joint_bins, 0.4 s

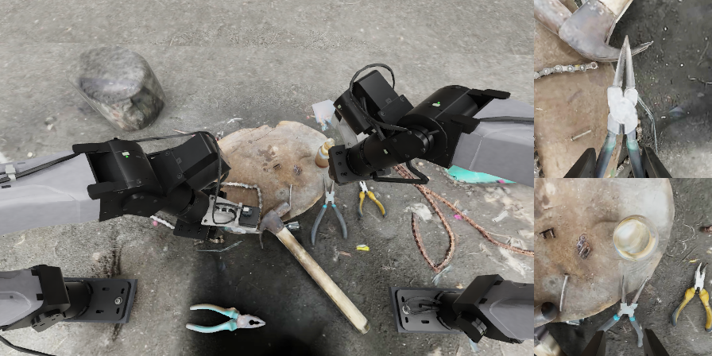R joints 39 90 65 -48 2 26, 258 -157 348, 22 15 -96, 23 -97 -10, 31. L joints -56 91 57 -42 12 41, 152 88 318, -3 -31 -95, -99 16 -2, 39. Camera 37 -12 808, 40 1 -92, 3 -100 0

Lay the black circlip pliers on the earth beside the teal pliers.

153 157 164 109 130 150 70 101 101 99 144 120 93 0
